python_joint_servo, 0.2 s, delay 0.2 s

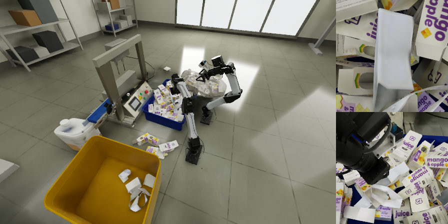R joints -9 51 107 -89 -6 -10, 143 -224 440, 85 -2 -53, 2 -100 7, 95. L joints -50 131 140 -69 3 -2, 347 -203 211, 28 -41 -87, -77 -64 6, 40. Camera -44 810 1017, 30 -65 -70, -91 -42 0
right.servo_j([-0.158, 0.886, 1.872, -1.553, -0.111, -0.166])
right.gripper.move(0.095)
left.servo_j([-0.867, 2.287, 2.443, -1.211, 0.058, -0.027])
left.gripper.move(0.040)

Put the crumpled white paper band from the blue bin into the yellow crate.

left.servo_j([-0.864, 2.316, 2.475, -1.195, 0.066, -0.007])
